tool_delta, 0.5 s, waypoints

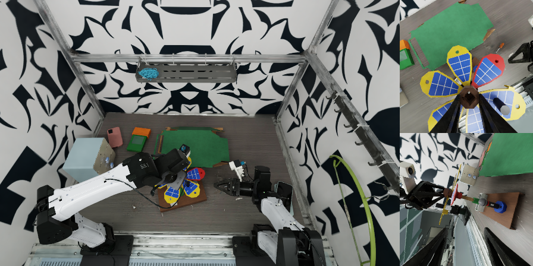R 81 745 310, -98 13 16, 18 93 32, 62. L -79 674 326, 22 87 43, 86 4 -51, 34. Camera 914, 1 78 62, 100 -1 0

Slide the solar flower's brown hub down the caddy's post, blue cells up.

R500500500500500500499 L505502498498502499466
